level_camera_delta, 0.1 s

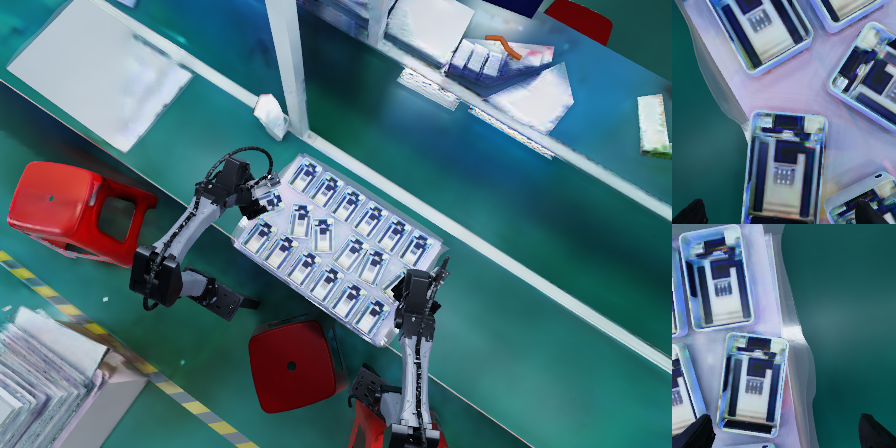R 231 1199 83, 27 90 34, 73 4 -68, 82. L -218 1231 365, 37 90 22, 43 4 -90, 83. Camera 1317, 0 97 22, 100 0 0

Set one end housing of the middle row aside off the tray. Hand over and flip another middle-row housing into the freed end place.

R486526520504510499499 L515523506504510496499
